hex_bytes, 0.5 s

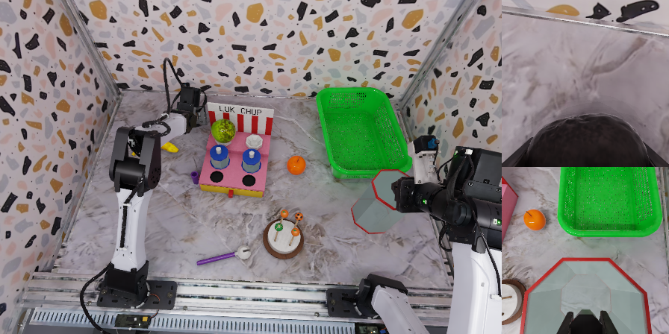R 343 557 297, -3 77 64, 100 1 4, 20. L -209 812 723, -15 70 70, 98 3 19, 71. Camera 843, 2 85 53, 100 -2 0

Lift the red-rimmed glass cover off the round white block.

629A6D8546D0819904DCF7F98017FF8027F8802424
